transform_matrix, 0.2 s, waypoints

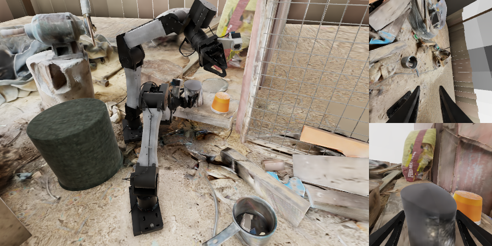R 309 281 145, 88 46 14, 45 -89 6, 94. L 282 -124 437, 25 -88 -41, -24 -47 85, 37. Camera 1 -685 695, 22 77 -59, 96 -28 0
right matrix: -0.155 0.453 0.878 0.309 -0.008 -0.889 0.458 0.281 0.988 0.063 0.141 0.145; gripper: 0.094
left matrix: 0.937 -0.238 0.255 0.282 0.120 -0.466 -0.877 -0.124 0.328 0.852 -0.408 0.437; gripper: 0.037

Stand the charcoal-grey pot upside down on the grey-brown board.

right matrix: -0.181 0.499 0.847 0.306 -0.020 -0.863 0.505 0.291 0.983 0.075 0.166 0.149; gripper: 0.083
left matrix: 0.938 -0.237 0.254 0.282 0.119 -0.466 -0.877 -0.124 0.326 0.852 -0.409 0.437; gripper: 0.036
